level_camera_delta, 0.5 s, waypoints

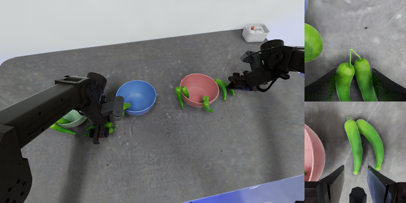R 312 544 454, -36 88 32, 93 32 16, 30. L -163 587 306, 12 99 7, 0 7 -100, 46. Camera 607, 0 81 58, 100 0 0

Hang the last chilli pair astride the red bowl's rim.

R500500499500499500501 L504469488509496494455
